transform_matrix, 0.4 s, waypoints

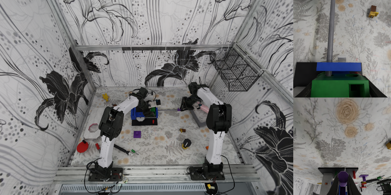R 416 -216 97, -2 40 -92, -100 -1 1, 16. L 393 7 98, 1 -62 -79, -100 -2 0, 66. Camera -129 58 895, 64 0 -77, -1 -100 -1
right matrix: 0.009 -1.000 -0.017 0.416 -0.917 -0.015 0.399 -0.216 -0.399 0.012 -0.917 0.097; gripper: 0.016
left matrix: 0.013 -1.000 0.011 0.393 -0.788 -0.018 -0.616 0.007 0.616 -0.001 -0.788 0.098; gripper: 0.066

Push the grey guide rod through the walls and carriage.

right matrix: 0.001 -1.000 -0.008 0.417 -0.926 -0.004 0.378 -0.161 -0.378 0.007 -0.926 0.102; gripper: 0.000
left matrix: 0.015 -1.000 0.011 0.394 -0.790 -0.019 -0.613 0.005 0.613 0.000 -0.790 0.097; gripper: 0.025
